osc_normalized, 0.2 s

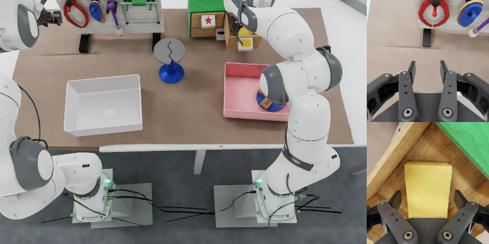R 681 -280 115, 0 0 -100, 70 -72 0, 88. L 527 483 343, 49 4 -87, 8 -100 0, 44. Camera -192 -12 1110, 38 1 -92, 0 -100 -1

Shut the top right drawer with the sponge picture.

[-0.003, -0.001, 0.030, 0.000, 0.000, 0.000, -0.99, 0.000, 0.000, 0.000, 0.000, 0.000, 0.000, 0.01]
